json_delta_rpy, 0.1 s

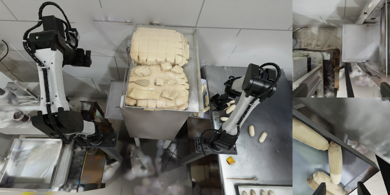R 273 -371 72, -1 24 -97, -80 -58 -13, 40. L 273 363 487, 45 2 -89, 1 -100 -2, 94. Camera -183 43 1047, 46 2 -89, 5 -100 0

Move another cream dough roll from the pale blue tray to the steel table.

{"right": {"rotation": {"roll": 0.0, "pitch": 0.1, "yaw": 0.1}, "grip": 0.44}}
